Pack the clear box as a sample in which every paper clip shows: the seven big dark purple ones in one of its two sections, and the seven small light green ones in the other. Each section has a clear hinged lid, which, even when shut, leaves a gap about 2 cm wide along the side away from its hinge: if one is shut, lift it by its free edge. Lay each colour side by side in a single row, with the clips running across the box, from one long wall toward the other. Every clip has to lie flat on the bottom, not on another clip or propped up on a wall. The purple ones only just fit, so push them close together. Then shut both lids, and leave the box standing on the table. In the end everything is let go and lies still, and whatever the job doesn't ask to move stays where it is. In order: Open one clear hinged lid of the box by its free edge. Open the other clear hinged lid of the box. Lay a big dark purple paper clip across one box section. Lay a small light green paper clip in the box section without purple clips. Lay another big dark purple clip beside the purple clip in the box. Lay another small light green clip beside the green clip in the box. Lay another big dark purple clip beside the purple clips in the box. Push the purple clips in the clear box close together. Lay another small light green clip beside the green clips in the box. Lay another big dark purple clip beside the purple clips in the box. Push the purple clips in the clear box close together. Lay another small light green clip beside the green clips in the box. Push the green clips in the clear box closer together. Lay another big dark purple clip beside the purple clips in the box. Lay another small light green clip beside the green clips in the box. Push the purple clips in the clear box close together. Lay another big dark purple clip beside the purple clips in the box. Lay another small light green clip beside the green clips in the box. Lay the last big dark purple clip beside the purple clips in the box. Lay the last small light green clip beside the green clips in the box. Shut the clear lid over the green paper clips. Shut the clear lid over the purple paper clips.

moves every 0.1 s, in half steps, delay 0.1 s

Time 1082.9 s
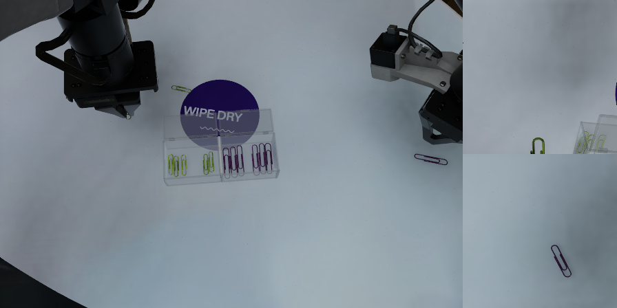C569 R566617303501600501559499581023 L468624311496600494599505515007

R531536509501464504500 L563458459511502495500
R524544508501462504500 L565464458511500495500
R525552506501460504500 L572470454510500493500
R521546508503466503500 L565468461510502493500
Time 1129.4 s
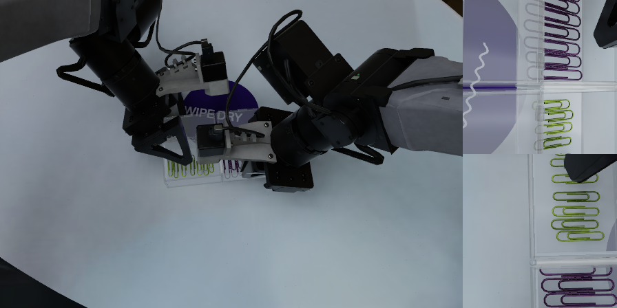C569 R506635296449586496491499600004 L485636305551578463511452413069

L506462500511498495500
L504456502511498495500
L504452502510498493500
L503452509509500495478
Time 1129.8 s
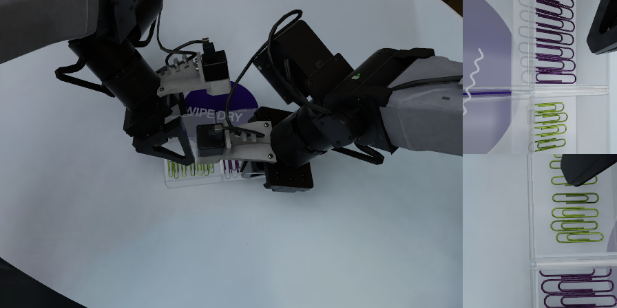C569 R506635295449586496491500600004 L486635305551578465511454412069

L500454517509500495478
L500456520507500496468
L495464518504500496478
L496470504503500497489
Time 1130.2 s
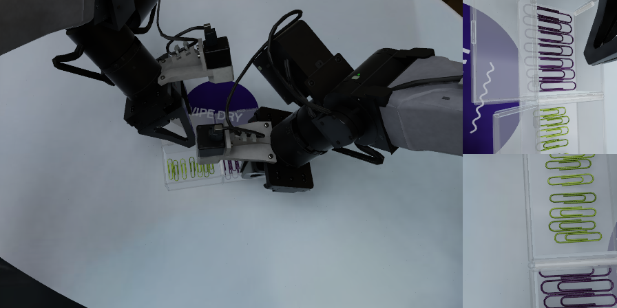C569 R506635295449586496491500600004 L487630308552579468510457411033

L493472493
L493478484
L495476480
L494474476
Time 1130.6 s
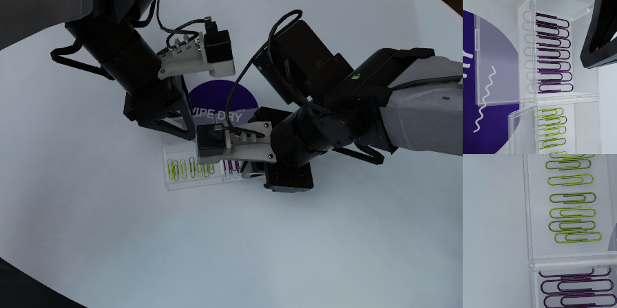C569 R506635295449586496491500600004 L487629308552579468510457411027

L492474477
L493472481
L495474486
L495476486
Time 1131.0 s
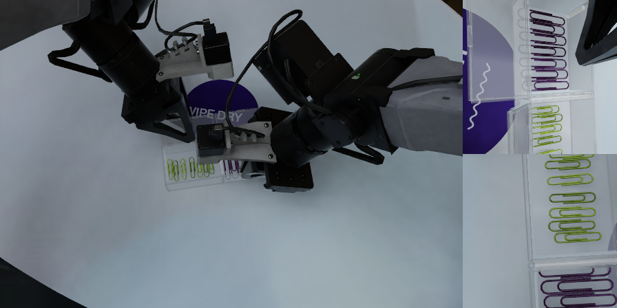C569 R506635295449586496491500600004 L487629307552579467510456411027

L495476486
L495476486
L496478490
L499486493
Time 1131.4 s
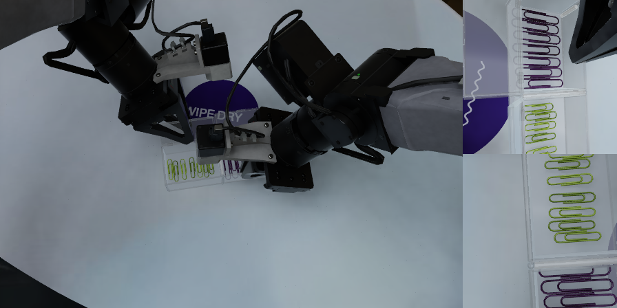C569 R506635295449586496491500600004 L486627306553579468510457410027

L500496494
L500502497
hold
hold
